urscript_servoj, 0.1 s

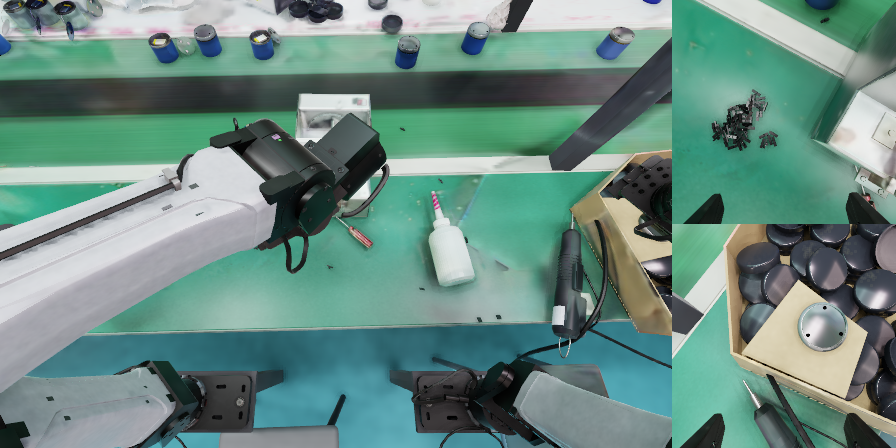R joints -38 81 58 -34 11 14, 265 -474 141, 31 -47 -82, -82 -57 2, 76. L joints -45 91 68 -60 -28 -73, 272 75 126, 42 25 -87, 51 -86 -1, 75. Camera 59 -4 558, 40 0 -92, 0 -100 0
servoj([-0.6604, 1.4159, 1.0115, -0.5930, 0.1872, 0.2467]) # right
rq_move(50) # right
servoj([-0.7785, 1.5805, 1.1838, -1.0395, -0.4925, -1.2812]) # left
rq_move(53) # left

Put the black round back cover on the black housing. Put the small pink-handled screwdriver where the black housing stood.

servoj([-0.7360, 1.5552, 0.9952, -0.3576, 0.2702, 0.3243]) # right
servoj([-1.0157, 1.7883, 1.3431, -1.2363, -0.5770, -1.7739]) # left
rq_move(50) # left
